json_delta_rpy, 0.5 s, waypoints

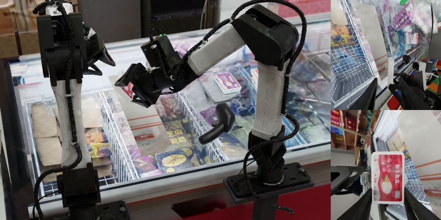R 347 42 539, 65 52 -56, -21 -59 -78, 60. L 405 84 588, 14 -65 -75, -23 -76 61, 44. Camera -874 312 1351, 78 -25 -58, -30 -95 0

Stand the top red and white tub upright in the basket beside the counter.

{"right": {"position": {"x": -0.3, "y": -0.3, "z": -0.7}, "rotation": {"roll": -0.1, "pitch": 0.1, "yaw": 0.0}, "grip": 0.61}, "left": {"position": {"x": -11.2, "y": -35.1, "z": -33.0}, "rotation": {"roll": 0.0, "pitch": -0.8, "yaw": -2.2}}}
